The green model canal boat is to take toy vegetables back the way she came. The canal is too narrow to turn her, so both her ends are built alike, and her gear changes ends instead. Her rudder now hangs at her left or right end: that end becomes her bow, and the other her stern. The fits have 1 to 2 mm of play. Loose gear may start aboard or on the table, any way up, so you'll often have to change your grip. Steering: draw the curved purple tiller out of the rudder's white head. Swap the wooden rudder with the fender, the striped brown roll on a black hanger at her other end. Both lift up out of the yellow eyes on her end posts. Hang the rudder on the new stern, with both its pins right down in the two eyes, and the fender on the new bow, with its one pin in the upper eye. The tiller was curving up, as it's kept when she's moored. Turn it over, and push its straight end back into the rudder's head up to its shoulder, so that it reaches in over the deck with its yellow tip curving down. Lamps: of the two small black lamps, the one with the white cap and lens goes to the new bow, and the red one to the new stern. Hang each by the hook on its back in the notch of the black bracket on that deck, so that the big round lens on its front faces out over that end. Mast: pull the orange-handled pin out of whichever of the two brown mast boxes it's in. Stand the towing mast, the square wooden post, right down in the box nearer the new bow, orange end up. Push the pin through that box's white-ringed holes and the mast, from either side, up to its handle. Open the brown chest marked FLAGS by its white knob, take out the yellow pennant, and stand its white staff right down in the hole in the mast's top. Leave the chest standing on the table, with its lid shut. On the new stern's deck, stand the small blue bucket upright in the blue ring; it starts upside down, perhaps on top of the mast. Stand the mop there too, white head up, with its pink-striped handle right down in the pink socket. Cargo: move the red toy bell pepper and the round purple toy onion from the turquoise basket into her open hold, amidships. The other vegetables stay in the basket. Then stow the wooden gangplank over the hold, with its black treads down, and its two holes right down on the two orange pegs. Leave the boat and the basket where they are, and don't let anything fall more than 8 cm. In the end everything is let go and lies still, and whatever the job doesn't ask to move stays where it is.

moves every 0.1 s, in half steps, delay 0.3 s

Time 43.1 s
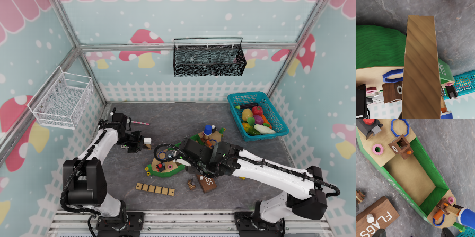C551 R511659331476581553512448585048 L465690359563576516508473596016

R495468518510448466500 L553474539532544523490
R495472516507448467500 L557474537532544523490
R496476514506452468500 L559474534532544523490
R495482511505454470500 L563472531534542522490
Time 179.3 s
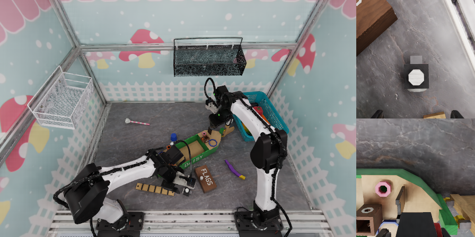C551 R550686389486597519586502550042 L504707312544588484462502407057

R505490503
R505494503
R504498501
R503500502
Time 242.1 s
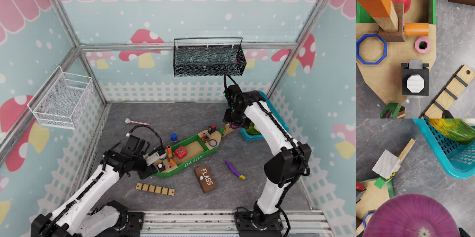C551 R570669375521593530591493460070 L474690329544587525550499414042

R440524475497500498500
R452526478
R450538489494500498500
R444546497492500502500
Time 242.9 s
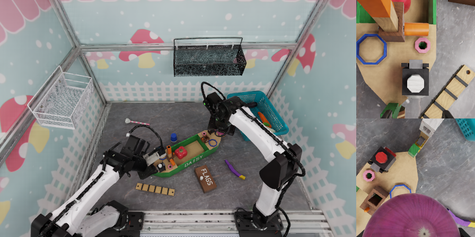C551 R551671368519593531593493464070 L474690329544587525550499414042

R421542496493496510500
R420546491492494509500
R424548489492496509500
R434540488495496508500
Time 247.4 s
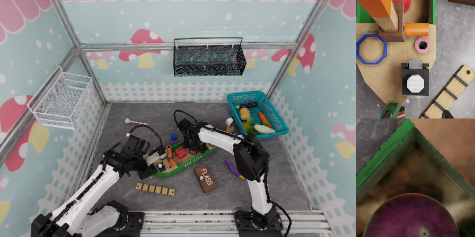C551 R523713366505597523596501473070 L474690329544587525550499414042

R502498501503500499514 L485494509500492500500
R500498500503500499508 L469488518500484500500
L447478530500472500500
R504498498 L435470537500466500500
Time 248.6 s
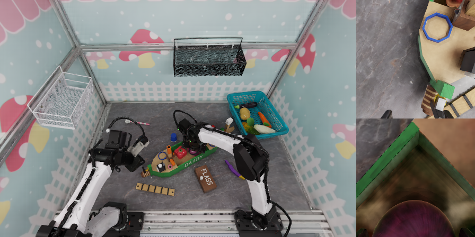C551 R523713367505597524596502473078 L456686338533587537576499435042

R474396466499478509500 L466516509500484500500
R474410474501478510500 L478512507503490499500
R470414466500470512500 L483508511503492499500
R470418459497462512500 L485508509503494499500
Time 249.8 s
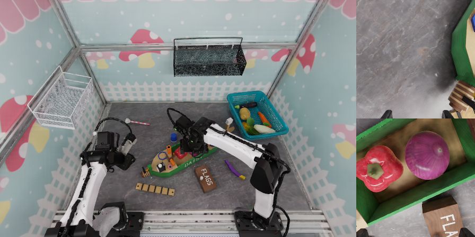C551 R518687348497598519600501507078 L445689341525587543587499451042

R432464436510438507500
R436468437510440507500
R439470436510442507500
R440468435512442508500
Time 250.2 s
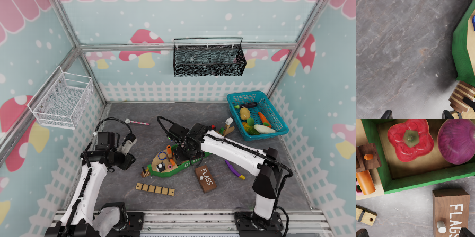C551 R510685338494598518594500533078 L445690341525587543587499451042

R443472437513442506500
R445476438513440506500
R446492451508442503500
R447508463504444498500
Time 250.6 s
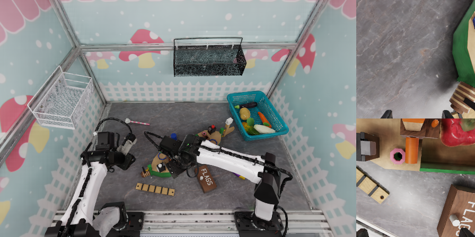C551 R502684326491598518581497559078 L445690342525587543587499451042

R449530479497446493500
R444552487490446489500
R448562488487448487500
R450560484483450489500
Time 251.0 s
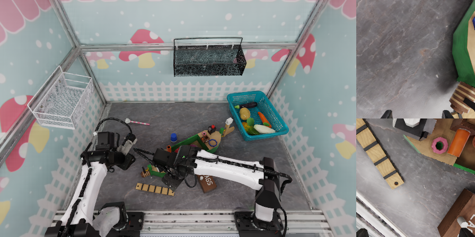C551 R497685316490598517559492580078 L445690342525587543587499451042

R456550483484452492500
R459544483483456494500
R464542482483460496500
R469538482485466497500
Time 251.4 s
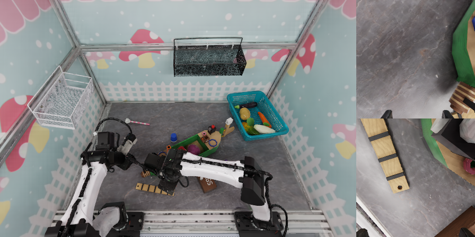C551 R492695316497599511542492591078 L445690342525587543587499451042

R474526485487474498500
R473522487489478502500
R474518488491482503500
R474520488491484503500
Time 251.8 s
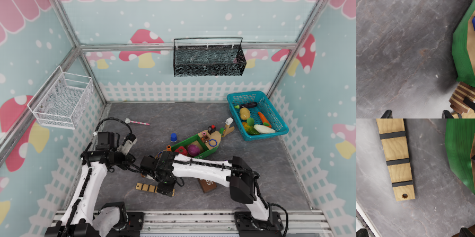C551 R490702315501600505527495596078 L445690342525587543587499451042

R476522489491486503500
R475524491491488503500
R475522491491490506500
R476524494493492507500
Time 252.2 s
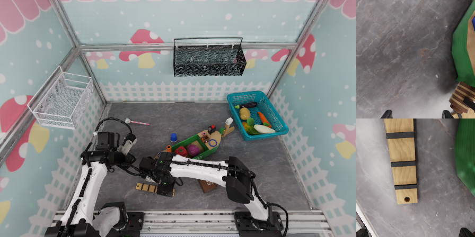C551 R489704314503600503520496598078 L445690342525587543587499451042

R477520492493494507500
R481520492492494505500
R483516494493494503500
R484516492493494503500
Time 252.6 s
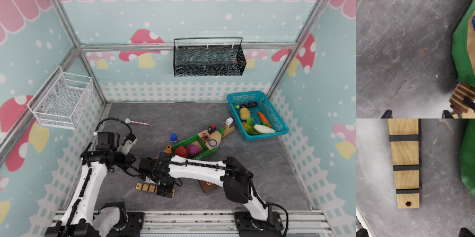C551 R488706314503600503518497598078 L445690342525587543587499451042

R484514492493494503500
R483514494494496506500
R484510495495496504500
R488504497497498505500
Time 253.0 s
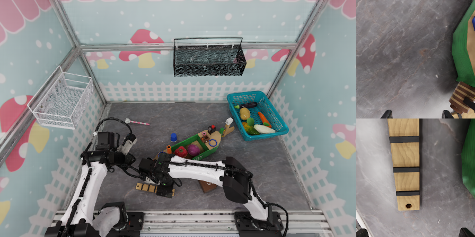C551 R488706314503600502518497598078 L445690342525587543587499451042

R492500497
R494498498
R497496501
hold
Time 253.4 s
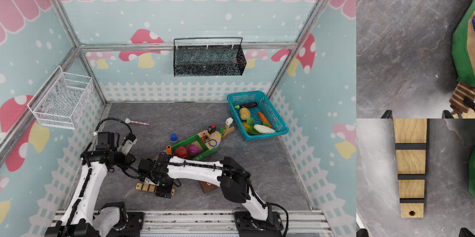C551 R486708313501600500516500599078 L445690342525587543587499451042

hold
R497518501500500500495
R494536501500500500495
R494544501501500498491
R501552498501500496491
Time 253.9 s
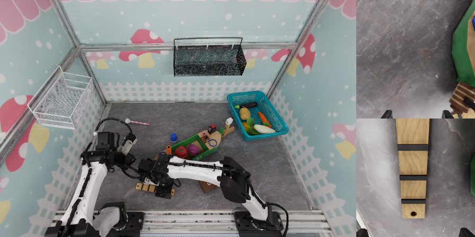C551 R486708313501600499516501599077 L445690342525587543587499451042

R504548498501500496491
R504542498501500498491
R504532501501500498491
R504528501501500498494
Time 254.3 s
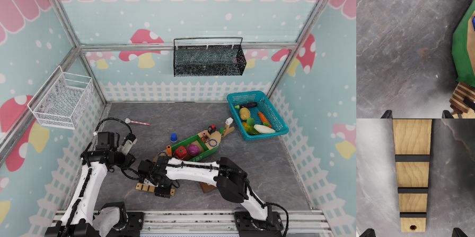C551 R485714313501600499516500599063 L445690342525587543587499451042

R504526501
R507530500
R510532499
R510532499
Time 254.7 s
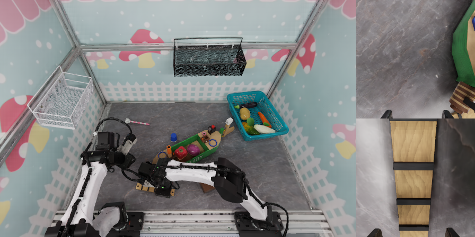C551 R485717313500600500515500599054 L445690342525587543587499451042

R510526499
R509520501
R510514499
R510514499
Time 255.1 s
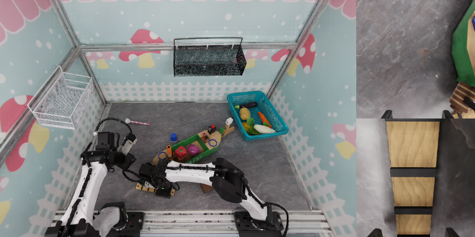C551 R485720313500600500515500599054 L445690342525587543587499451042

R511514498
R513514499
R510512499
R507508500
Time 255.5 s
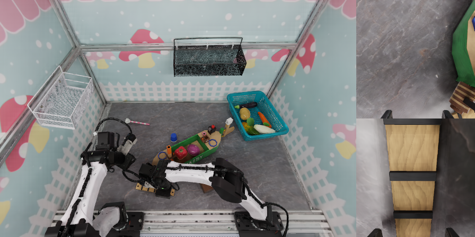C551 R484720313499600500515500599054 L445690342525587543587499451042

hold
hold
hold
R500498500500500500460
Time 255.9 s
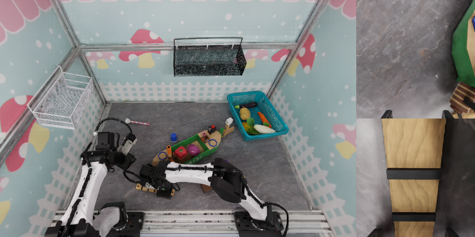C551 R485722312501600499515500599054 L445690342525587543587499451042

R500498500500500500460
R500498500500500500466
R499498502500500500471
R499498502500500500471
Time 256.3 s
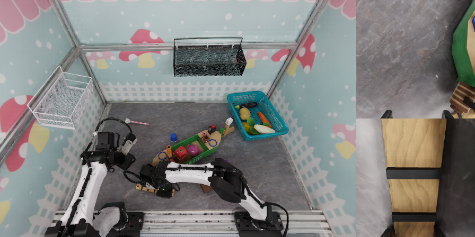C551 R486722312501600499515500599030 L445690342525587543587499451042

R497498501500500500471
hold
R496498502
R496498502
R496498502
R496498502
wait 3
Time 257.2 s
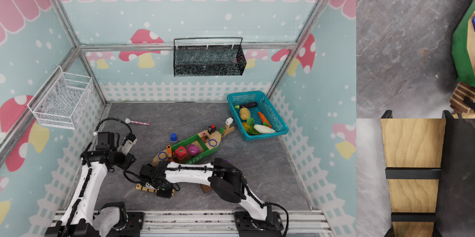C551 R485722312501600499515500599030 L445690342525587543587499451042

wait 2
R500484500 L506484509505498496507
R503468499 L514468519509496489506
R498458499503500502490 L520444535516492479500
R499454497507500507490 L527420551522490474500
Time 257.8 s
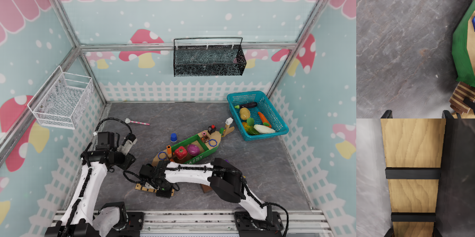C551 R485722313501600499515500599030 L445690342525587543587499451043

R499456497507500507490 L524420551524490475500
R494456494515498514490 L529418555526492471500
R490460493519498522490 L531416556528490468500
R489464495519500522490 L528420552526492471500
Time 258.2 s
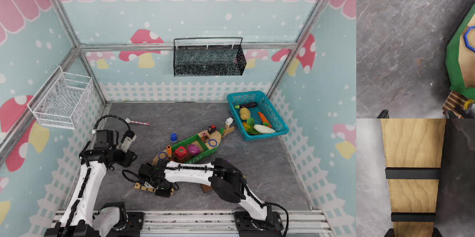C551 R484720313501600500515500599030 L447684345530583548589494454048

R479466496525502531490 L531412551530494465500
R471466500531504540490 L536408547533494460500
R473462497534504546490 L540402541535498454500
R466452497534506553490 L542398534539500451500
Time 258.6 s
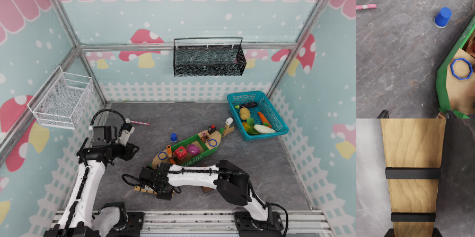C551 R485718311497600506512494599030 L450676350538574556590486458048

R460444500534508561490 L545406522538504449500
R461440501534510565490 L543414514536508449500
R467434500533512567490 L545414508534512448500
R469428499531514570490 L543410507534516448500
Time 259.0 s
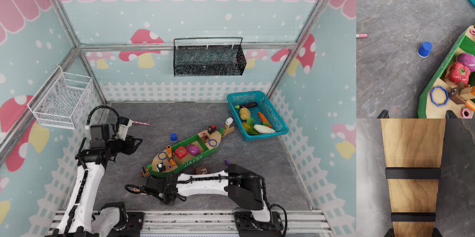C551 R485717308483597519511482598030 L456666354550557565586472458048

R477420499529516573490 L547408502533522450500
R483416501526518574490 L549406498533526452500
R490408505521518578490 L550402492532532454500
R493402510515520579490 L551400488533536457500
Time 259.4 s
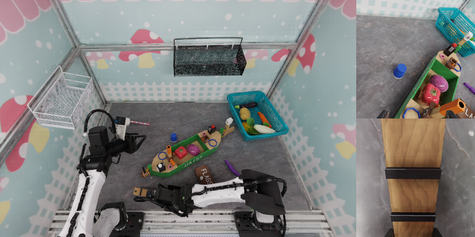C551 R487714304461585534517471594030 L462657355566533567574453451048

R497392527507520581490 L550400482531540460500
R498382537500518584490 L552404479527544465500
R494374553495512580490 L547416476525542473500
R493370565491508576490 L542424475522538481500
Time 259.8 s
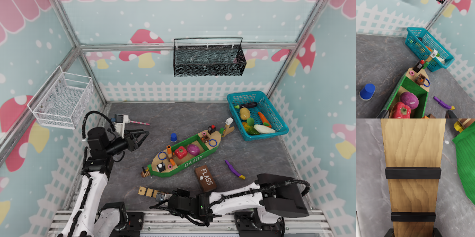C551 R490709303445572541527468591030 L467649354578514561557443440048

R488380559490502567490 L534438474520532487500
R492384549494494561490 L529446478518528490500
R496388543497488556490 L525450480517524492500
R504384545499486552490 L525452483516522494500
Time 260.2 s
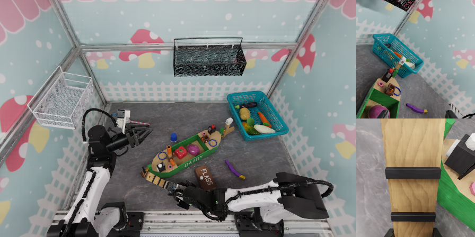C551 R493696313429554545542481589030 L474640352590498544534440428048

R501398532502488544490 L519456486517516496500
R505398525505484544490 L517456489517514496500
R510396525508482543490 L518454490517514496500
R518386531511482545490 L520454491516516498500
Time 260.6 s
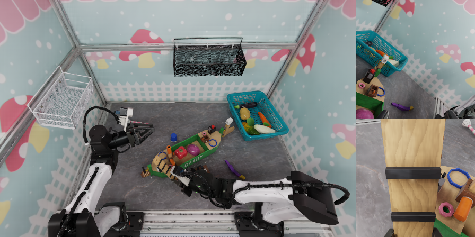C551 R495687321421544542543491590030 L477637349594494534524439424048

R514396526512486541490 L516458494516512498500
R516392515513482542490 L518460495516508498500
R519388515514480545490 L523464498513506499500
R527374520516478549490 L526466500513506499500
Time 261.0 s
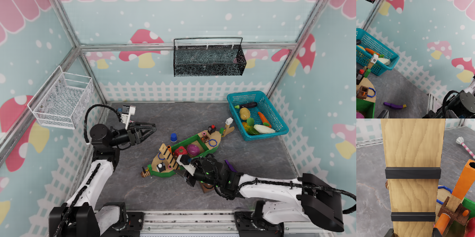C551 R497679328415535539541497591030 L479634348596492527517440422048

R521388511516482541490 L518470505511502498500
R509384504508476546490 L517478511508498498500
R502376501499470549490 L520480513508496498500
R499384502499474545490 L517478514508494498500
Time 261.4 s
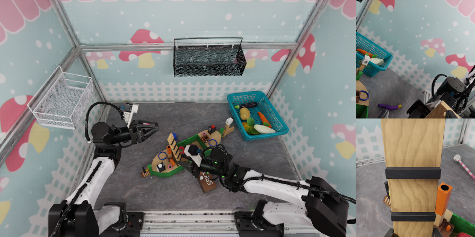C551 R501670333409523535536500593030 L482632347597492521512442419048

R490390505493476543490 L509480515508492498500
R481402497484472542490 L504482517508490498500
R474412500475468539490 L502482516509492497500
R476416504470468538490 L501480513509492497500
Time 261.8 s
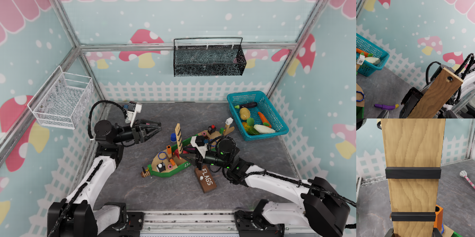C551 R502660337404511525526510596030 L485631347598492519511442419048

R487424498482476531490 L501480513509492497500
R492430495484478528490 L501480510511494498500
R493434496485478526490 L501484506510496499500
R496438499491482525490 L501490503507498500500
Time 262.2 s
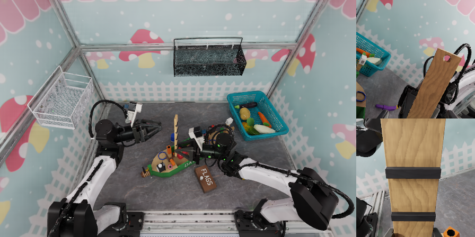C551 R497657338401504513514528595030 L485631348598492520512442420048

R497444501489482521490
R498446499489482521490
R500446500494486520490
R500450500495486518490
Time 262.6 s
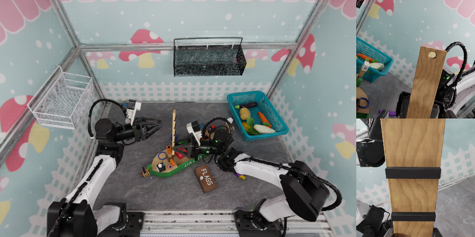C551 R494654338400499503502541591030 L485629349597490522513445418048

R503454499495486516490
R503454502495486516490
R503456502495486516490
R504460501496488514490
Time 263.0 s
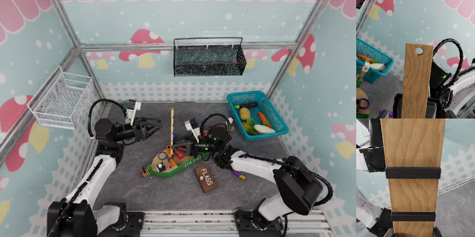C551 R492653339400496496494550587030 L485629349597490522514445417048

R506460499498490513490
R508460498504494512490
R508460498508496513490
R510462499510498511490
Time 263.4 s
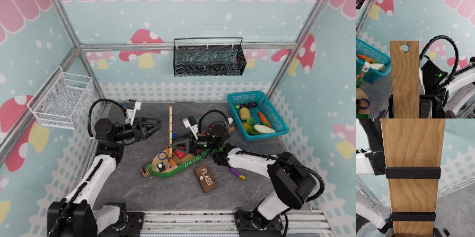C551 R491653340401494490489556582030 L485629349597490522514445417048

R509464501510500511490
R509466501510500511490
R507468500510502511490
R506474499509500508490
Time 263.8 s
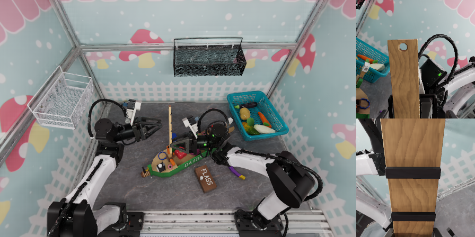C551 R491652339401493489487557581030 L485629349597490522514445417048

R504482498506500506490
R504488498
R503494499
hold
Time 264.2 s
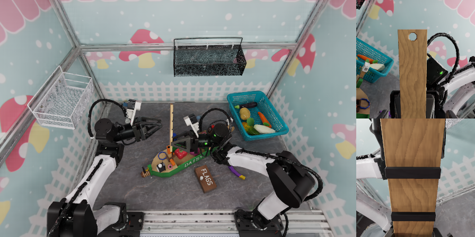C551 R492649340401490489485554583030 L485629349597490522514445417048

hold
hold
L520496506
L535494508
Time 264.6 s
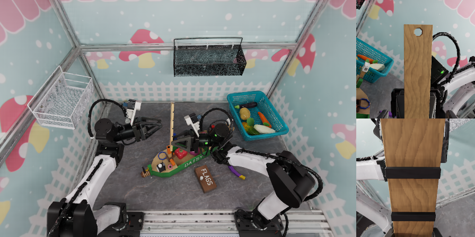C551 R492648340401489488484553583030 L485629349597490522513445417048

L535494513500496500500
L529502521497492501500
L523506527494488501500
L522506524494490501500
L515506521494490501500
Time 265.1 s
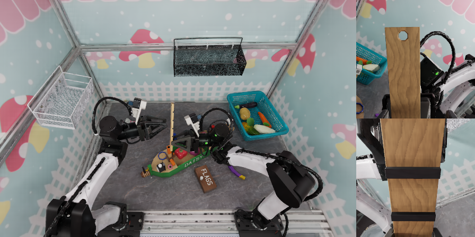C551 R492648340401489488484553583030 L491627348598490518510448415048

L510506521496490499500
L511506519496492499500
L512504518496492499500
L513502516497492501500
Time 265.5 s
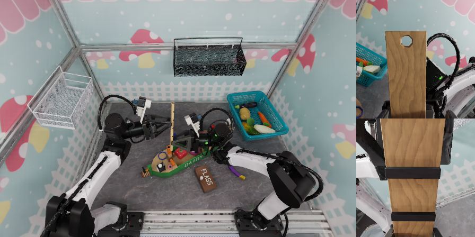C551 R492648340401489488484553584030 L495627349598490519512447416048

L512500515498492499500
L507502514497494501500
L503504514497494501500
L498502513497494501500
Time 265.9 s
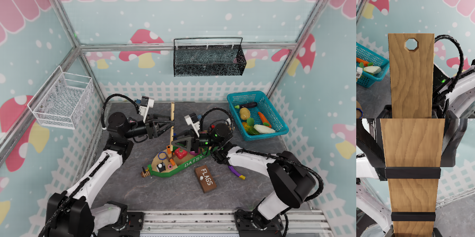C551 R492648340401489488484553584030 L497627350598490520512447416048

L498502511498494499500
L499502509497494501500
L499504509
L498504506
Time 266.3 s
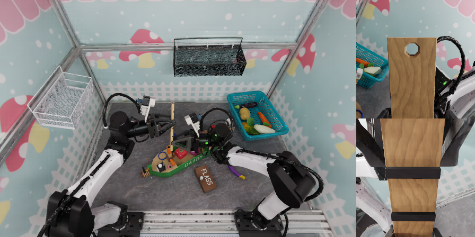C551 R492648340401489489484553583030 L498627351597491520512447416048

L498502503
hold
hold
L498498499501500498460
